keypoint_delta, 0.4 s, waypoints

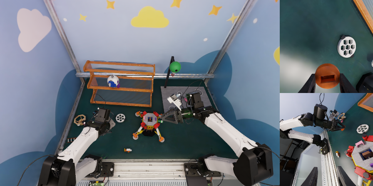R 142 623 346, -96 26 -9, 13 70 71, 32. L -183 800 383, 5 88 48, 73 -36 58, 41. Camera 882, 2 77 64, 100 -2 0

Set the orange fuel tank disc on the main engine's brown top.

R491488479497438508486470499 L551449506579431514590442582
